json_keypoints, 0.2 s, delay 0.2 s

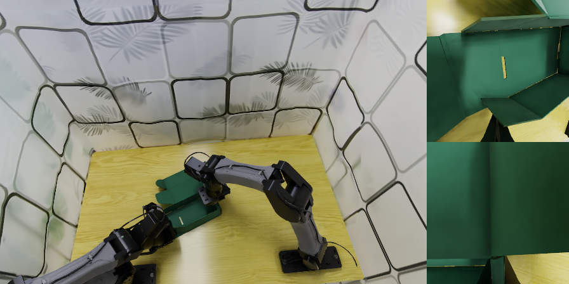R 233 -7 40, -1 -1 -100, 37 -93 1, 8. L 125 148 42, 32 -44 -84, 21 -83 51, 0. Camera -138 15 976, 56 -4 -83, -9 -100 -2
{"right": {"points": [233.9, -5.6, 159.5, 227.9, 6.6, 39.4, 238.5, -19.8, 39.6]}, "left": {"points": [86.9, 201.0, 142.9, 126.8, 139.9, 47.2, 122.7, 156.5, 36.9]}}

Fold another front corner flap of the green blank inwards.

{"right": {"points": [233.9, -5.6, 159.5, 228.9, 4.2, 39.5, 237.6, -17.5, 39.6]}, "left": {"points": [113.3, 189.1, 151.5, 154.9, 125.2, 58.4, 152.0, 141.9, 47.7]}}
